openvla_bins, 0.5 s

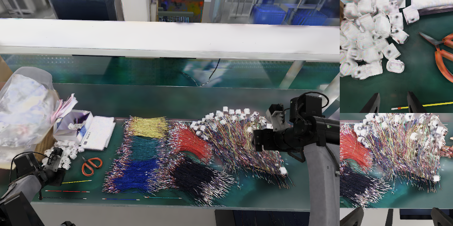R 336 103 615, 1 26 97, 100 3 -2, 92. L -493 265 791, -14 14 98, 98 19 11, 40. Camera 820, 2 -68 -74

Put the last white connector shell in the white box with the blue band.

128 128 128 128 128 128 255 129 129 129 128 129 128 112
